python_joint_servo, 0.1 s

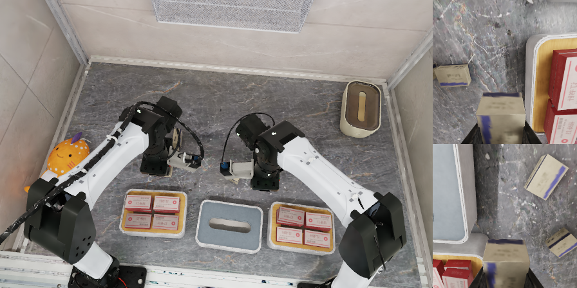R joints 40 108 92 -75 1 -52, 272 -84 125, -1 -1 -100, 100 0 -1, 35. L joints -21 97 80 -72 0 70, 284 191 129, 1 -1 -100, -100 1 -1, 36. Camera -25 29 917, 45 2 -89, 9 -100 2
right.servo_j([0.691, 1.882, 1.607, -1.312, 0.011, -0.902])
right.gripper.move(0.035)
left.servo_j([-0.372, 1.687, 1.390, -1.255, 0.003, 1.226])
left.gripper.move(0.036)

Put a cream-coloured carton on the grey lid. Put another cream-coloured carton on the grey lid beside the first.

right.servo_j([0.836, 1.767, 1.493, -1.300, 0.015, -0.734])
right.gripper.move(0.020)
left.gripper.move(0.020)
